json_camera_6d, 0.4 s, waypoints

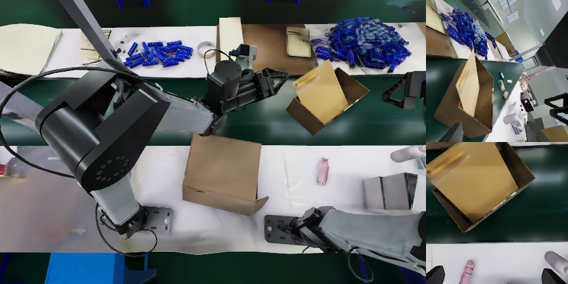R 435 -99 384, 4 -8 100, 100 4 -3, 92. L 177 -170 479, 89 -39 23, 26 5 -96, 60. Camera 557, -2 -38 -93
{"right": {"position": [0.435, -0.099, 0.384], "rotation": [0.040, -0.996, -0.083, 0.999, 0.043, -0.034], "gripper": 0.092}, "left": {"position": [0.177, -0.170, 0.479], "rotation": [-0.364, -0.920, -0.143, 0.264, 0.045, -0.964], "gripper": 0.060}}

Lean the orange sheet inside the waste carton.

{"right": {"position": [0.435, -0.099, 0.384], "rotation": [0.040, -0.996, -0.083, 0.999, 0.043, -0.034], "gripper": 0.092}, "left": {"position": [0.173, -0.172, 0.475], "rotation": [-0.358, -0.921, -0.152, 0.257, 0.059, -0.965], "gripper": 0.060}}
